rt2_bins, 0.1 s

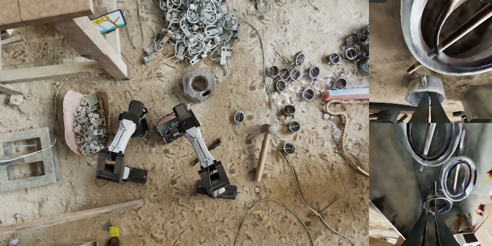R 294 -42 53, 8 -7 -99, 82 57 2, 16. L 222 192 13, -18 -15 -97, 52 -85 3, 5. Camera 215 -27 1444, 6 1 -100, 17 -99 0

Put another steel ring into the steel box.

0 128 127 127 127 127 128 205 128 128 128 128 128 128 255
